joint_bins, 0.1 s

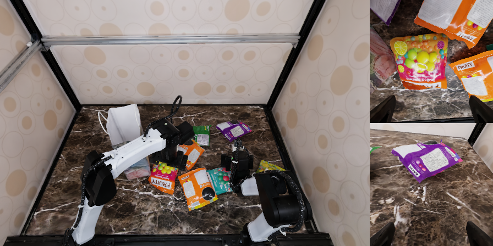R joints 7 90 21 39 17 0, 370 -310 50, 85 -19 -49, -14 -98 14, 94. L joints -48 124 115 -82 -4 -34, 281 0 123, 6 5 -100, -25 -97 -6, 94. Camera -129 -57 884, 64 -1 -77, -1 -100 0

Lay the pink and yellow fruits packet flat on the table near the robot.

128 128 128 128 128 128 255 128 128 128 128 128 129 255
